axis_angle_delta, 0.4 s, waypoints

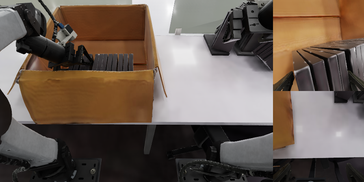R 272 -279 313, 46 -2 -89, 0 -100 2, 93. L 316 207 171, 34 -48 -81, -17 -88 45, 93. Camera -91 9 555, 61 0 -79, 0 -100 0

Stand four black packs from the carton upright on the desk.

right position: 0.0 -0.7 0.0
left position: 0.1 0.2 -0.2; rotation: 0.92 0.08 0.39 4.3
